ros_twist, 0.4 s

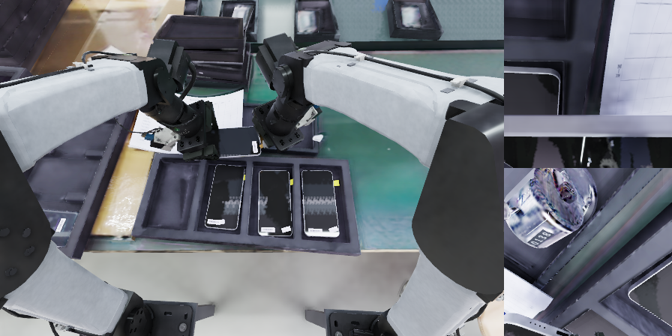R 368 -5 93, 14 27 -95, -79 -55 -27, 11. L 367 116 94, 18 -37 -91, 98 12 14, 76. Camera 50 2 551, 48 4 -88, 4 -100 -3

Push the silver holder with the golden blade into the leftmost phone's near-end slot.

right_twist: {linear: {x: -0.003, y: 0.002, z: 0.001}, angular: {x: 0.00, y: 0.00, z: 0.01}}
right_gripper: {position: 0.000}
left_twist: {linear: {x: 0.000, y: 0.000, z: 0.000}, angular: {x: 0.00, y: 0.00, z: 0.00}}
left_gripper: {position: 0.060}
